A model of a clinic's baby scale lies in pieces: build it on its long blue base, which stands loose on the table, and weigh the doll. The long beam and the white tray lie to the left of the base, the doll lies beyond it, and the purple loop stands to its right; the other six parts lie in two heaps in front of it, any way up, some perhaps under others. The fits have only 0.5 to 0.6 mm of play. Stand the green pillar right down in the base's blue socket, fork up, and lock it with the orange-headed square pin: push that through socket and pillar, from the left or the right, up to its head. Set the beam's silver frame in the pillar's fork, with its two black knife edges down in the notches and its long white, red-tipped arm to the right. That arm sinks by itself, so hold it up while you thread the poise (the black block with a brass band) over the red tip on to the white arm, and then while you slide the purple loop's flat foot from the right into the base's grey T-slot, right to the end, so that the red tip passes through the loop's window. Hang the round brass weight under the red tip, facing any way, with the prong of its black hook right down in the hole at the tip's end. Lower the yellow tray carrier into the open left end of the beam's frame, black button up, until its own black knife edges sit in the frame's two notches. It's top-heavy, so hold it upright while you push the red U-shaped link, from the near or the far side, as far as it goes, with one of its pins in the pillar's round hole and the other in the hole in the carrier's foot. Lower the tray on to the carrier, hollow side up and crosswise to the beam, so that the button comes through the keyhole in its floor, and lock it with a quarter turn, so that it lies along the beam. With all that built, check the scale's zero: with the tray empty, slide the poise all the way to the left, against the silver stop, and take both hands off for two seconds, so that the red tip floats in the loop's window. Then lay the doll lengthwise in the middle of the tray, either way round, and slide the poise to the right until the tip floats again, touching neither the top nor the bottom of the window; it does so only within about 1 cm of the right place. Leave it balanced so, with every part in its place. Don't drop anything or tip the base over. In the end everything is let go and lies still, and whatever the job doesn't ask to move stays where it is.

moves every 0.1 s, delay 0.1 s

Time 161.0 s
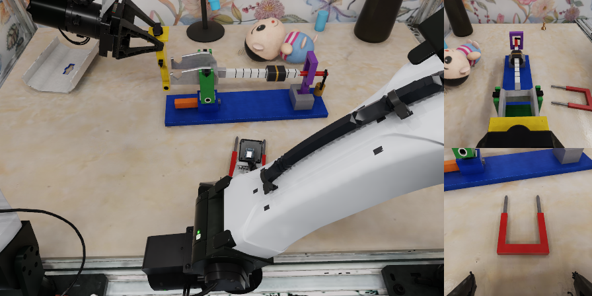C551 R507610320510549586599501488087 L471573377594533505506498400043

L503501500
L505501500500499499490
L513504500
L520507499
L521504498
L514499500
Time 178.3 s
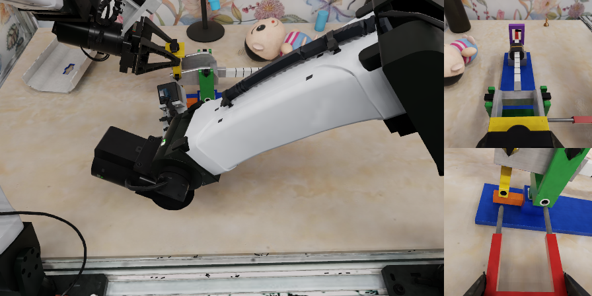C551 R484605345502548587597479509066 L478582377594533506507498400043

R501501503
R501501503
R501501503
R501501502
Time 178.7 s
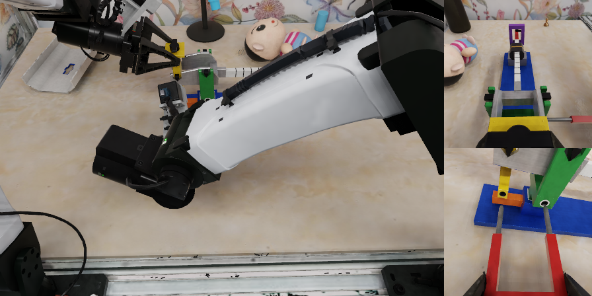C551 R484606345502548587597479509066 L478582377594533506507498400043

hold
hold
hold
hold
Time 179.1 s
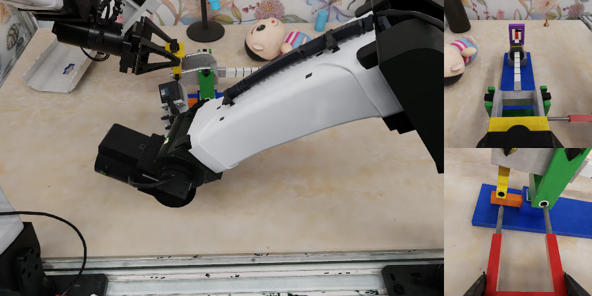C551 R484606346502548588597479509066 L478582377594533506507498400043

R499499503
R499498506
R499498508
R499497508
R499497506
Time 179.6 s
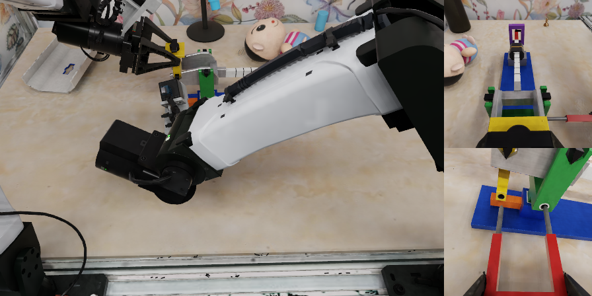C551 R484606348502548587597479510066 L478582377594533506507498400043

R500498504
R500498503
R500498502
R500498502
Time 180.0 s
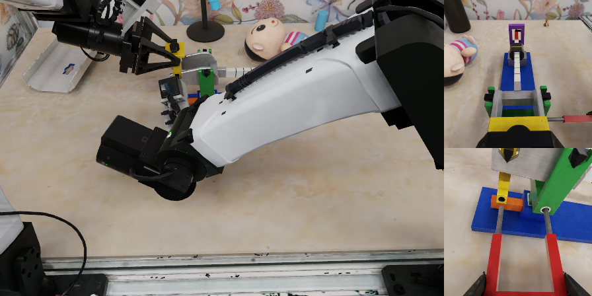C551 R484606348502549587597479510066 L478582377594533506507498400043

R500498501
R500498501
R500498501
R500498501
R500498501
R500498501
R499498501
R499498500
R500498500
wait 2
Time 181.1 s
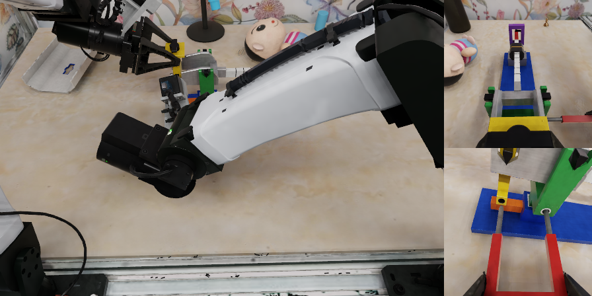C551 R484606349502549587597479510066 L478582377594533506507498400043

R500498503
R500498506
R499498508
R499498510
R499499511
R500499511
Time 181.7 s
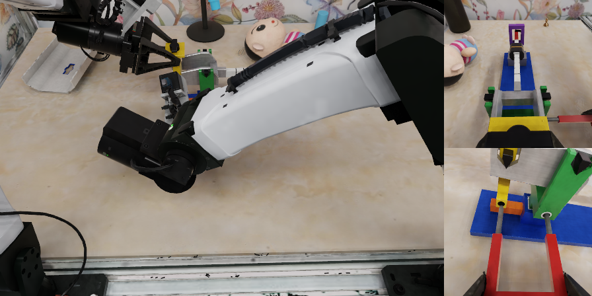C551 R484605351502550587597479510066 L478581377594533506507498400043

R500500508
R500499506
R500500504
R500500503
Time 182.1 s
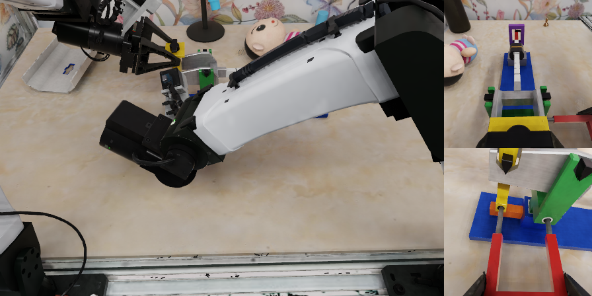C551 R484605352501550587597479510066 L478581377594533506507498400043

R500500503
R500499503
R500500503
R500500503
R500500502
hold
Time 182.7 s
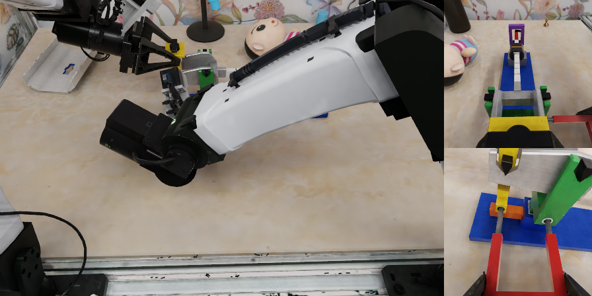C551 R483605352501550587597480510066 L478581377594533506507498400043

hold
R499500500502501500490
R498501499503501501490
R498501504503501500490
R498501508503501500490
R499500511
R499500508
R499500507
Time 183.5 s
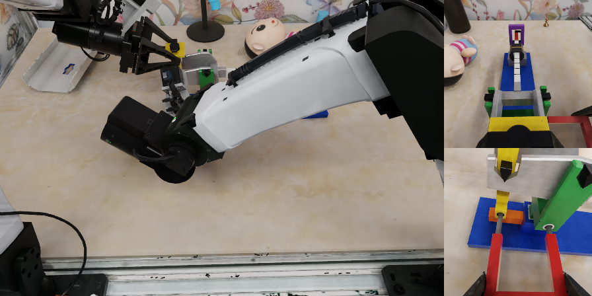C551 R483605355502549587598480509066 L478581377594533506507498400043

R499500508
R499500509
R499500510
R499500508
